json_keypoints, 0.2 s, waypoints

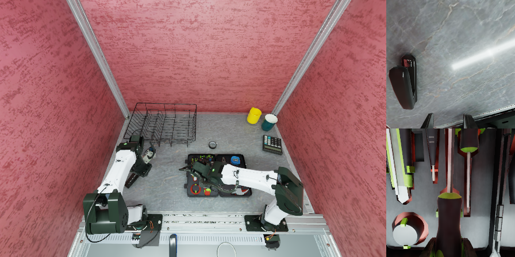R 177 -25 78, 25 2 -97, -2 -100 -3, 26. L 208 314 115, 0 1 -100, -42 -91 -1, 28. Camera -113 58 898, 62 0 -78, 1 -100 1
{"right": {"points": [147.3, -27.7, 193.9, 177.8, -2.2, 78.4, 176.7, -48.3, 77.1]}, "left": {"points": [207.2, 313.0, 235.3, 197.4, 291.7, 115.1, 217.8, 335.5, 115.4]}}

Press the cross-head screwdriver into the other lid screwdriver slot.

{"right": {"points": [138.8, -31.4, 195.4, 173.9, -15.3, 81.4, 173.7, -35.2, 80.2]}, "left": {"points": [207.4, 313.0, 235.3, 197.3, 291.6, 115.2, 217.8, 335.6, 115.4]}}
